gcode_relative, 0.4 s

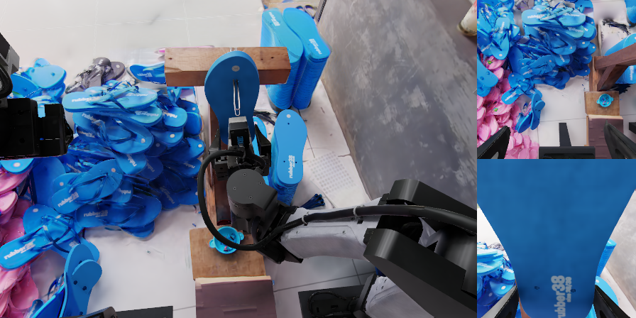R 348 -17 437, 100 -1 -8, 0 -99 10, 70. L 271 285 579, 45 0 -89, 1 -100 1, 92. Camera 23 41 951, 46 -9 -88, -10 -99 5

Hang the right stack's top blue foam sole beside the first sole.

T1 G91 G1 X4.7 Y0.1 Z-0.9 A0.0 B0.0 C0.0 S29.9
T2 G91 G1 X0.0 Y0.0 Z0.0 A0.0 B0.0 C0.0 S91.8
